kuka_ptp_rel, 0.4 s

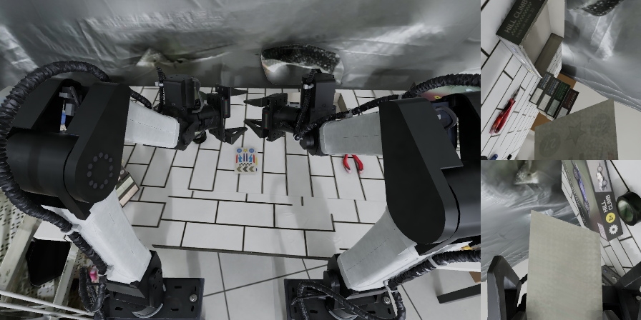R joints 9 91 42 26 -44 95, 388 -11 175, 55 79 -27, -44 0 -90, 46. L joints -9 99 47 30 44 -95, 414 3 155, 54 -79 -28, 45 -1 89, 94. Camera -83 -4 580, 62 2 -79, 1 -100 -2

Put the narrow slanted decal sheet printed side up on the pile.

R: PTP_REL {A1 -0.16, A2 0.25, A3 0.17, A4 -0.10, A5 -0.49, A6 -0.05}
R: GRIP(40.0)
L: PTP_REL {A1 -0.06, A2 0.11, A3 -0.01, A4 0.18, A5 -0.06, A6 -0.05}
L: GRIP(93.5)
